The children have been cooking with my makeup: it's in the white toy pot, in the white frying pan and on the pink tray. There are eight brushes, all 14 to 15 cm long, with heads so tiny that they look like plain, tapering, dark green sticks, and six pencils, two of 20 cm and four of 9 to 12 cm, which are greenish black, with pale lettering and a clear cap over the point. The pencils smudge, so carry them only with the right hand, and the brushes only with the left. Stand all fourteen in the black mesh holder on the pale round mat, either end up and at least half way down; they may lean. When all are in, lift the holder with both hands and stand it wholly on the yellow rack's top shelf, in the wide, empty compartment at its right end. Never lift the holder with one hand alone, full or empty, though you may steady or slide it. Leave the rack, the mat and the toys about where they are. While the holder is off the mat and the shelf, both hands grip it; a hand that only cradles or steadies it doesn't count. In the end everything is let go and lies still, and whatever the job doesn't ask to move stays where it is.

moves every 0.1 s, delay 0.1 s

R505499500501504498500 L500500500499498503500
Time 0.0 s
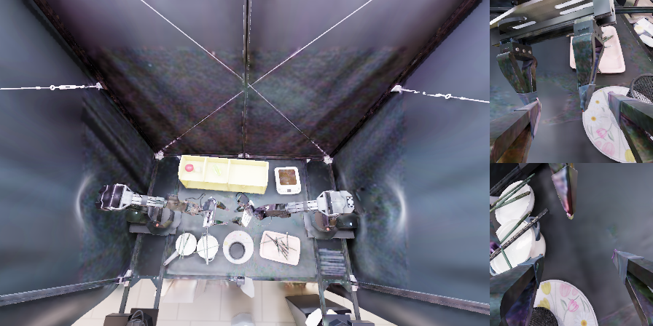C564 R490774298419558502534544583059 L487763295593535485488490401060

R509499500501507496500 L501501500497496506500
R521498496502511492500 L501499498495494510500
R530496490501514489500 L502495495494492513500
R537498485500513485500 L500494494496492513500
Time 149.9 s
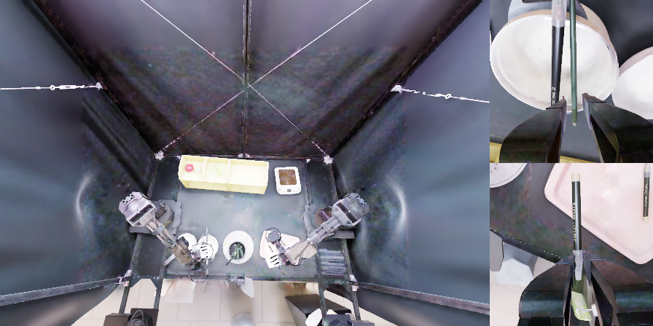C564 R546774248491600501590508542004 L452792263508596528404514478013

R472470499487506497496
R471469498486506497496
R471470499487506497496
R470469500487507496496
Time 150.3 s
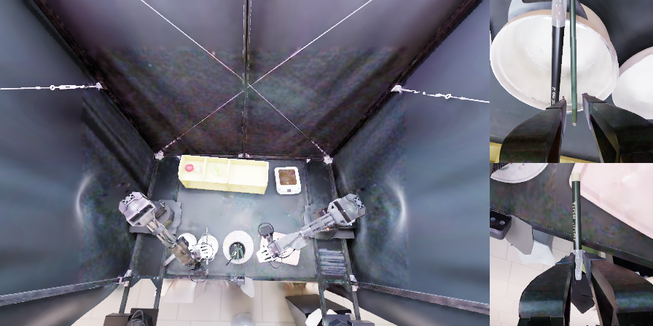C564 R535763249496599485594509532004 L452792263508596528404514478013

R470468499486507496496
R472471498487506497496
R469474499485507497496
R465477499483508496496
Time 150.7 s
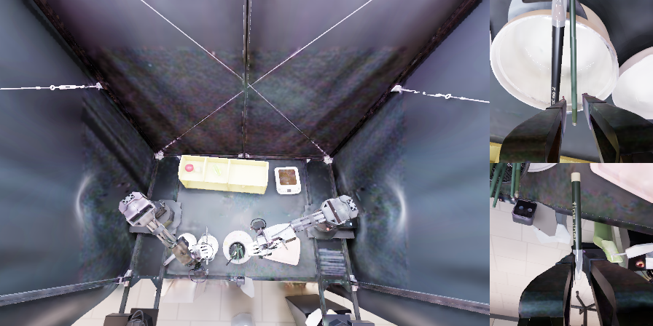C564 R526755249499596472597508523004 L452792263508596528404514478013

R473483500487506498496
R471490500486506497496
R466494497484507497496
R460498498481508496496
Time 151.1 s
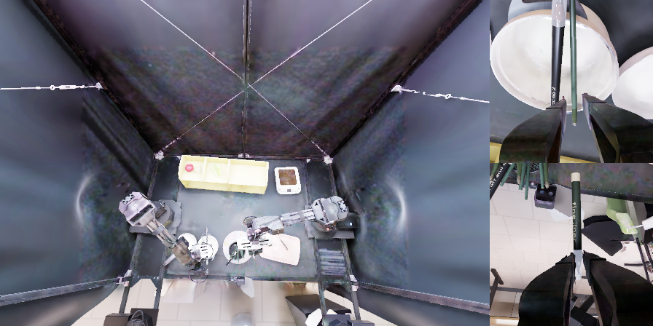C564 R516751249501590456599505514004 L452792263508596528404514478013

R458501502481510496496
R472499501487506498496
R480505499490504499496
R483510497491504500496
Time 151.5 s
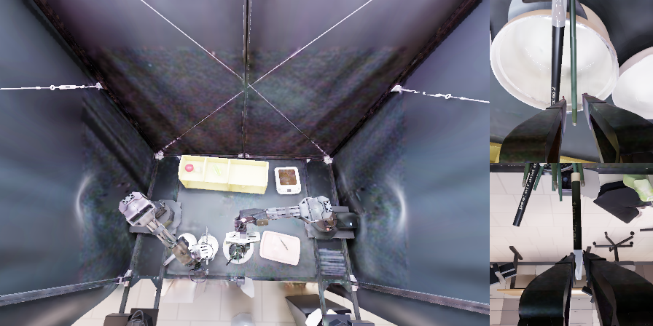C564 R504755250502580440600500503004 L452792263508596528404514478013

R484512497492504500496
R486511500493504499496
R490508500495503499496
R494506499496501500496
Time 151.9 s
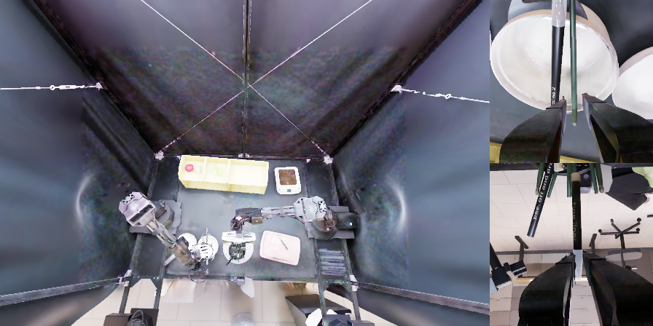C564 R499760250501576435600498499004 L452792263508596528404514478013

R497505499497501501496
R498505499
R498505499
R498505500
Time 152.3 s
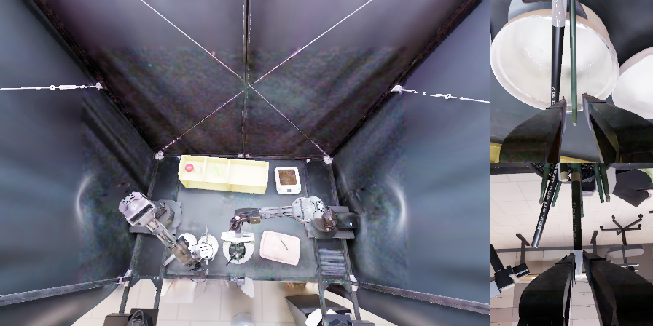C564 R499763250500575433600499499004 L452792263508596528404514478013

R498505500
R499503500
hold
R500498499
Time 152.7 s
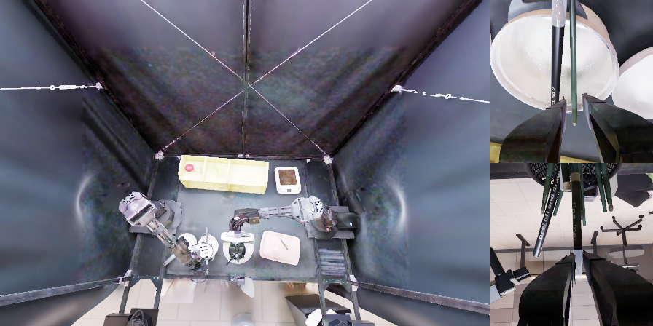C564 R498765250500575433600499499004 L452792263508596528404514478013

R499497499
R500497499
R500497500
R500497500
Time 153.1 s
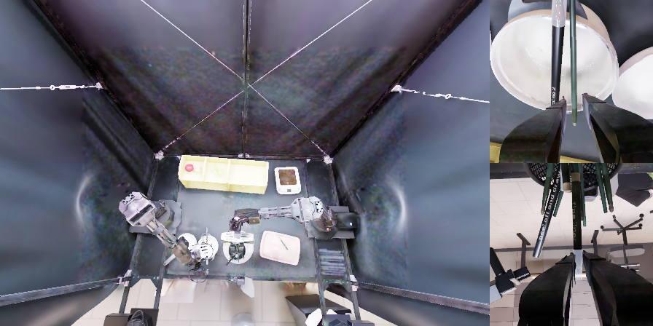C564 R498766249500574433600498499004 L452792263508596528404514478013

R500497500
R500497500
R500497500
R500497500
R500497500
R500497500
R500497500
hold
